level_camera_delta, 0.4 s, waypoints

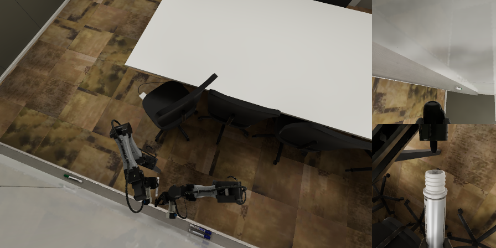R -180 1171 35, 46 88 -11, -88 47 2, 13. L -168 1171 -65, -84 39 -38, -43 -90 4, 17. Camera 1305, 0 94 35, 100 0 0

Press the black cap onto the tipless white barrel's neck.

R500500500500500500487 L498499509500501498483
